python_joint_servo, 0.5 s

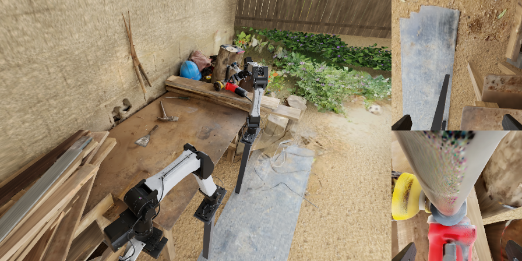R joints -59 99 86 -36 -31 -36, 310 -661 230, 73 -22 -65, -23 -97 7, 94. L joints 79 107 108 -83 -2 -17, 68 678 208, -1 13 -99, 100 10 0, 92. Camera -208 813 929, 40 -66 -63, -86 -51 0
right.servo_j([-1.034, 1.734, 1.501, -0.622, -0.547, -0.633])
right.gripper.move(0.094)
left.servo_j([1.381, 1.873, 1.879, -1.455, -0.028, -0.292])
left.gripper.move(0.092)

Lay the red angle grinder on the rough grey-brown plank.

right.servo_j([-1.110, 1.573, 1.499, -0.825, -0.588, -0.703])
right.gripper.move(0.095)
left.gripper.move(0.093)
